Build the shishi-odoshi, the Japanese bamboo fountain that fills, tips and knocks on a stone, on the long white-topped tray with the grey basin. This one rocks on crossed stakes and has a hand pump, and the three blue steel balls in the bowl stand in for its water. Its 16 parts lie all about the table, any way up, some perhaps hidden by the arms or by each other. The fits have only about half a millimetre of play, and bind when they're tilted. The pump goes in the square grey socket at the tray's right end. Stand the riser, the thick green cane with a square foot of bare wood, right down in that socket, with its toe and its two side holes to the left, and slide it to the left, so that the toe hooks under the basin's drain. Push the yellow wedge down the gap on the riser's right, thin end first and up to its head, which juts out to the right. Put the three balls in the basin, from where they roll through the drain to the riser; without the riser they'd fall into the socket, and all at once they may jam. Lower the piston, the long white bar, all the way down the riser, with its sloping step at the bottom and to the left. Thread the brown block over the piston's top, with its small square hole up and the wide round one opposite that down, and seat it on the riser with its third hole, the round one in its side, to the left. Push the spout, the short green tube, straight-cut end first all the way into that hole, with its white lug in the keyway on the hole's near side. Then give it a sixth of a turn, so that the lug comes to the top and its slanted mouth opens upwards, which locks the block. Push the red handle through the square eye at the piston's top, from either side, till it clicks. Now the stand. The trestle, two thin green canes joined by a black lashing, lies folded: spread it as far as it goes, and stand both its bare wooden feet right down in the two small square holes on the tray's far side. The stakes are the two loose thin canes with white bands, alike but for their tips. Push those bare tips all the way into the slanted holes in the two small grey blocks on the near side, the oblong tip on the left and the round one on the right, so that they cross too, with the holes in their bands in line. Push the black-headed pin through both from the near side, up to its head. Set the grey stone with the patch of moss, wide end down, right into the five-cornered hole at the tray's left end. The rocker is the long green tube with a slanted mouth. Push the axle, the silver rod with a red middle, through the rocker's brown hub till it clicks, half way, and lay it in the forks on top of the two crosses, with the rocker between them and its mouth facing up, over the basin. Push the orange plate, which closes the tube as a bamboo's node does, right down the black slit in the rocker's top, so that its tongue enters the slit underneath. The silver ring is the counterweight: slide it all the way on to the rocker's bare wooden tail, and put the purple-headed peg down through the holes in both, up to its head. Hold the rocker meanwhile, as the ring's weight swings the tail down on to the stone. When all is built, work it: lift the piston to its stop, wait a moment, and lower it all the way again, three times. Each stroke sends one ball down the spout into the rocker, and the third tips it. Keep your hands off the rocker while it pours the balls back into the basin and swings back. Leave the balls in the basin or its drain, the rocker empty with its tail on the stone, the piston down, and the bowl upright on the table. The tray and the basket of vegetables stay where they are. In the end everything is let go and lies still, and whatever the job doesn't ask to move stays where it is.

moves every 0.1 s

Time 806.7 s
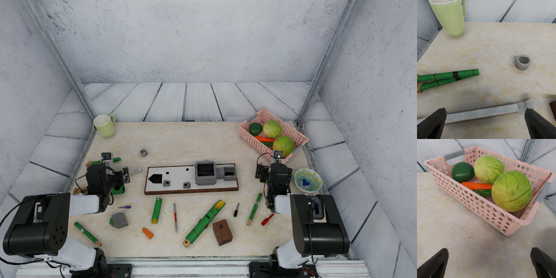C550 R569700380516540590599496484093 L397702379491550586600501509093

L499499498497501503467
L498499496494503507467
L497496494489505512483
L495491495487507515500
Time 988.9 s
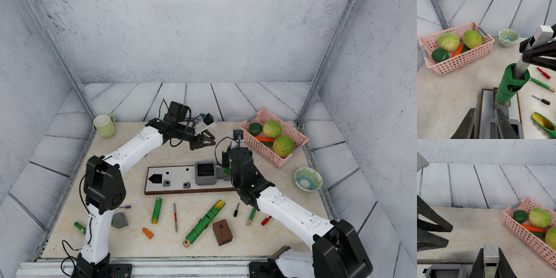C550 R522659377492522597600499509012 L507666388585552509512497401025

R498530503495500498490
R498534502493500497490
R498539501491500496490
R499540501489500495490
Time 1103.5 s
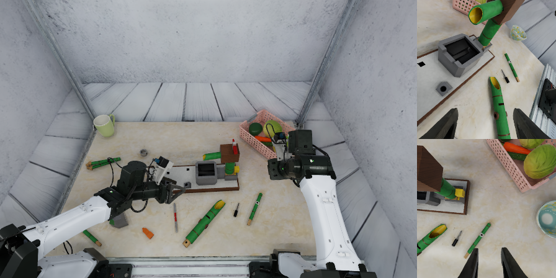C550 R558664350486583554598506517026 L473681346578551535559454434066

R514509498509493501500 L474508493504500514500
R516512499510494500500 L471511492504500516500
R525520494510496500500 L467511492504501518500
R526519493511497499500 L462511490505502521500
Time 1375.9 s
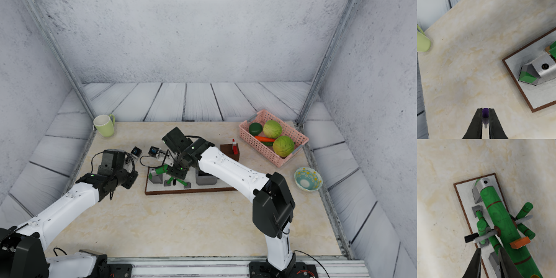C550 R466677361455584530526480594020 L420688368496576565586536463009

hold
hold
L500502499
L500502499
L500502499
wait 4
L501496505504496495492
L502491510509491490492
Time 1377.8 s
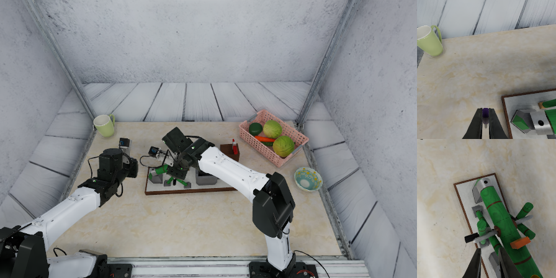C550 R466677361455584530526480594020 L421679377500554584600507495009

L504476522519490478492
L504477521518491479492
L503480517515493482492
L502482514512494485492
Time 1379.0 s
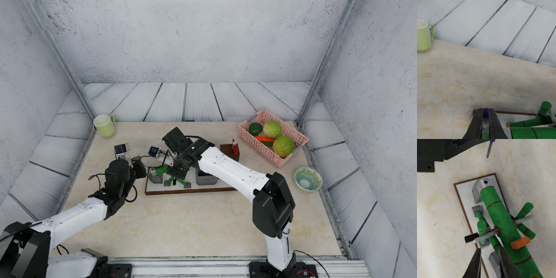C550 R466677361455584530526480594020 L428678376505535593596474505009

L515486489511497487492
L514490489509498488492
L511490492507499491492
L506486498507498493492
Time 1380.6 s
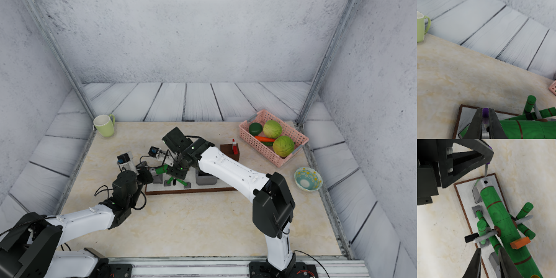C550 R466677361455584530526480594020 L434681373506527596592462505009

L505497500
L505498500
L504499500
L504499500
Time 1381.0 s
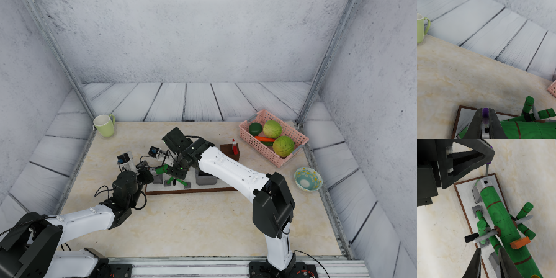C550 R466677361455584530526480594020 L434681373506526596592462505009

L503500500
L502500500
hold
hold
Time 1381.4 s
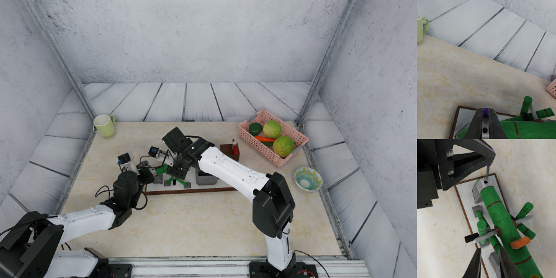C550 R466677361455584530526480594020 L435681373506526596592461504009

hold
L501502499
L502504499
L501504499
L500502499
L500500500
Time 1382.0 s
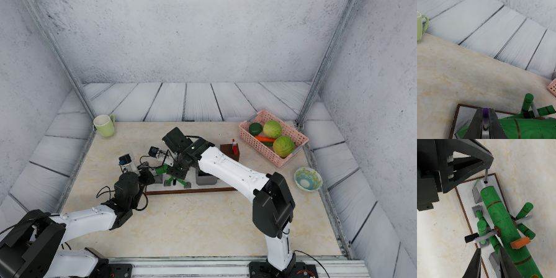C550 R466677361455584530526480594020 L435682372506526596592462504009

L500501500
L501502500
L502505500
L502504500
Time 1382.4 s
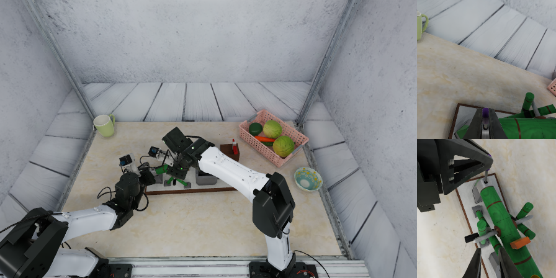C550 R466677361455584530526480594020 L436683372506526596592462504009

L502503500
hold
hold
L500500500
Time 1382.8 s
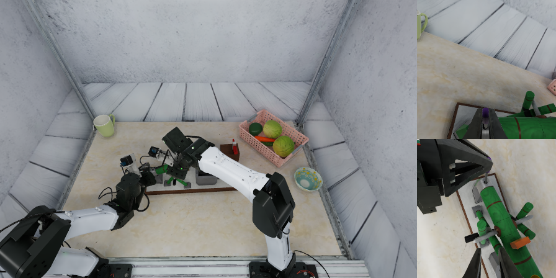C550 R466677361455584530526480594020 L436684372506526596592461504009

L500501500500500501492
L500502500
L500503499499501501492
L500502500
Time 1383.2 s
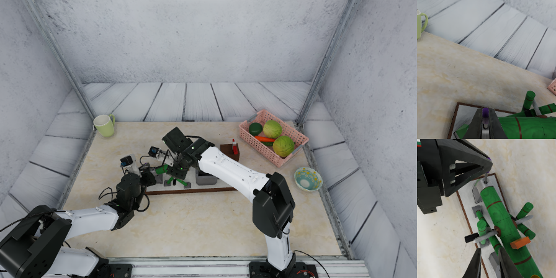C550 R466677361455584530526480594020 L436684372506526596592462504009

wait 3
L501500500
L500500499501500501492
L501499499
L500499500502499501492
L502499500
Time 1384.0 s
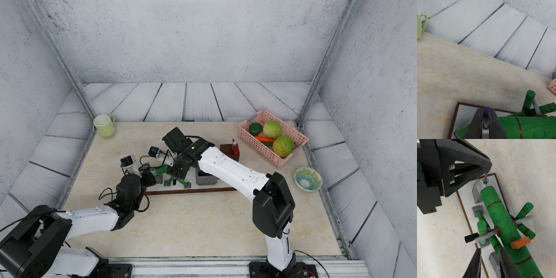C550 R466677361455584530526480594020 L436684372506526596592462504009

L502499501
L501498500
L501498500
L501498500
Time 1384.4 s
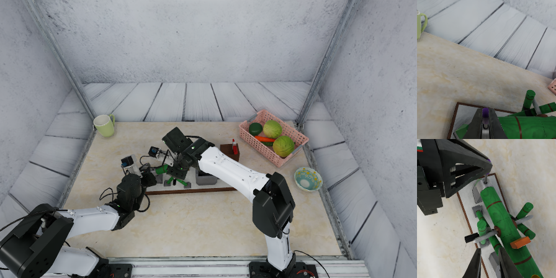C550 R466677361455584530526480594020 L436684372506525597593462504009

L501499500
L502500500
L502501501
L502502500
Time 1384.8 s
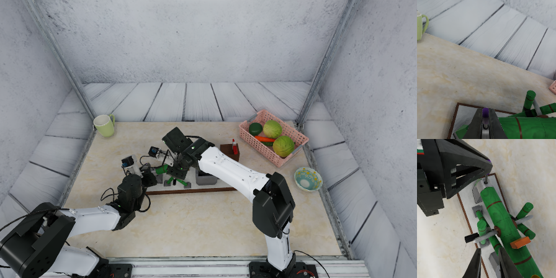C550 R466677361455584530526480594020 L437685372505525597593463505009

L502503500
L502501500
hold
hold
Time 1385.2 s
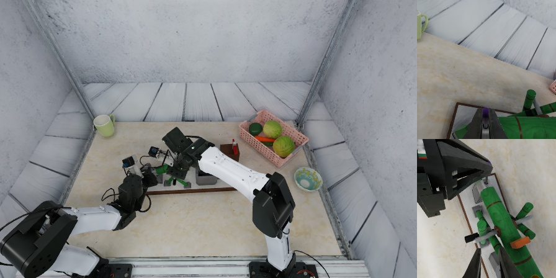C550 R466677361455584530526480594020 L437685373505524597593463504009

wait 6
L501502499
L501504499
L502507499
L502508499499501500492
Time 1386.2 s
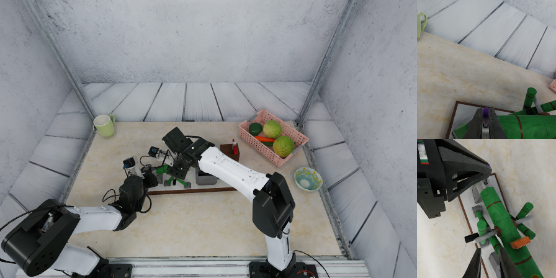C550 R466677361455584530526480594020 L438687372506525597593463504009

L503511499
L504512500
L504514500
L504512500
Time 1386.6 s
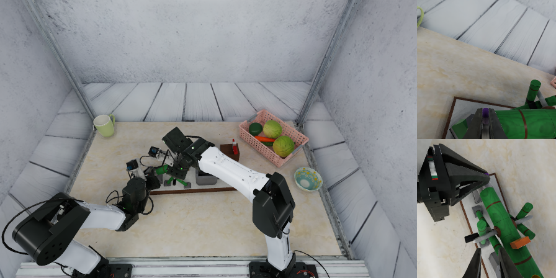C550 R466677361455584530526480594020 L439690372506525597593463503009

L502508499499500499492
L501509498
L501510497497501500492
L501511497496501501492
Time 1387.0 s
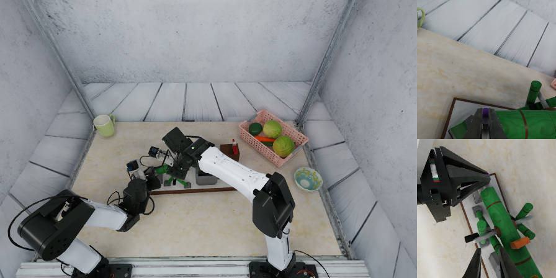C550 R466677361455584530526480594020 L439691373506524597593463504009

L501511496496501501492
L501511497496501501492
L500506498497500500492
L499501500499499499492
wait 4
L500501500499500500514
L500501500499500500514
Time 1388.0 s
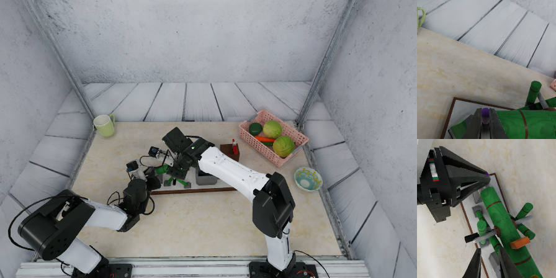C550 R466677361455584530526480594020 L439691372506524597592462504016

L500501500499500500511
hold
L499498501
L500497501
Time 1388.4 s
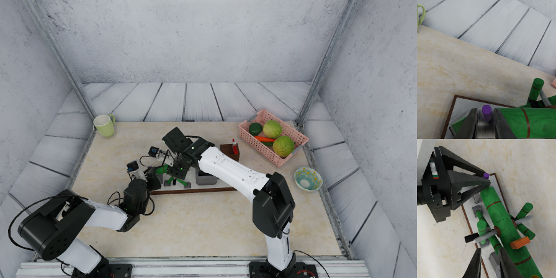C550 R466677361455584530526480594020 L439692372505525597593462505021

L500497501
L500496501
L500496501
L500497501
L500498501
L500498501
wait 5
R503495496500504503523 L499497491
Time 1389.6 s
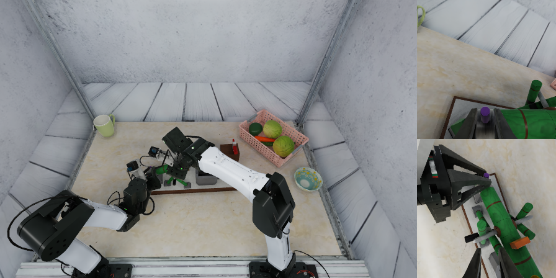C550 R466677361455584530526480594025 L439691372506524597592462504021

R507490492500507506523 L498496482
R512482485499512511512 L496495473499502503500
R515469483500517516500 L491500468495502508500
R514460483501520520500 L485504473491504514500
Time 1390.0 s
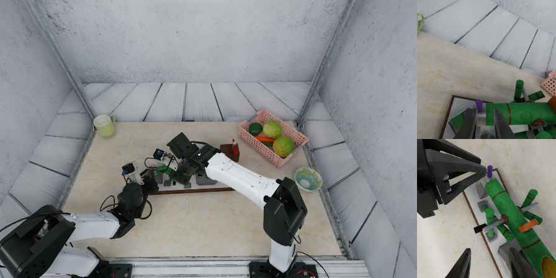C550 R469677356453583531534485593042 L439685367509521597592460501021

R514459484501521522500 L481508479488505519500
R514463484499521523500 L478515483483508524500
R515467485498522523500 L477521486479510527500
R515468485497521524500 L479520487477512528500
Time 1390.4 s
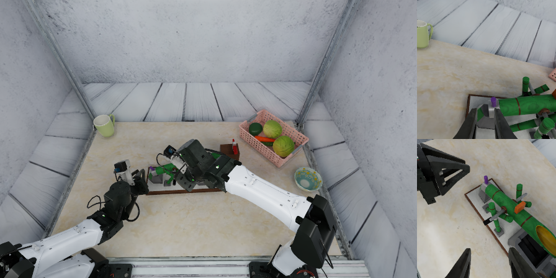C550 R475665347443571540554496584042 L432679362508529595597475499021

R515467486497521524500 L482516487476515527500
R515467486496520525500 L481516485475516525500
R515466487495519526500 L479516483474517523500
R515468487494518526500 L478514480473519520500
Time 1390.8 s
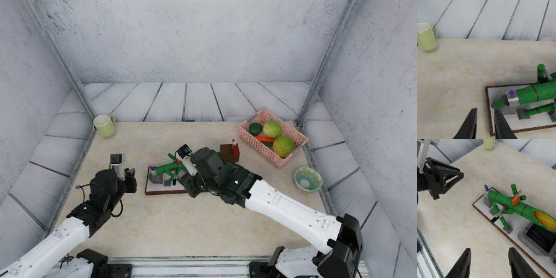C550 R480657340435560547566513574042 L424676361509547588600495493021

R516469488494518526500 L478512479473521518500
R517475493493518525500 L476508477473522513500
R518480499492518525500 L477506475473524509500
R520488508491519524500 L480508475475523504500
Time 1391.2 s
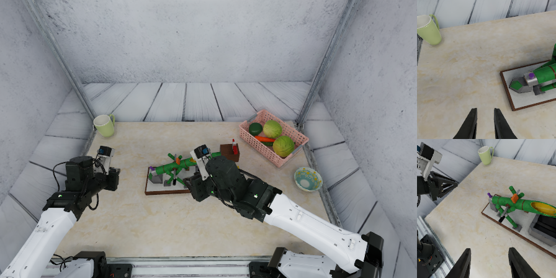C550 R485651335430548552570533563042 L411672359512565575598504481021

R521494515490520523500 L485508474478523500500
R523497520490520523500 L498512477483519498500
R523497522491520523500 L508512483489515497500
R523496521492519524500 L513512488493511497500
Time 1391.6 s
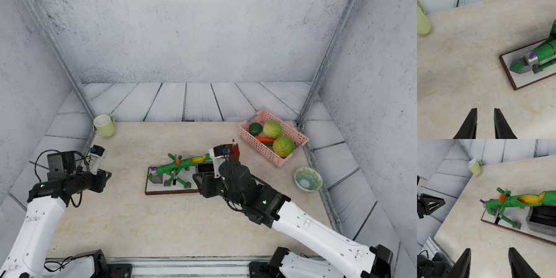C550 R492654339433542561573552544042 L407673354520574564595501469021

R522495520493518525500 L510509492495508498500
R522494520493517526500 L507507495496505498500
R521494519493517526500 L506507497497504498500
R521494519494516526500 L504505499498502499500
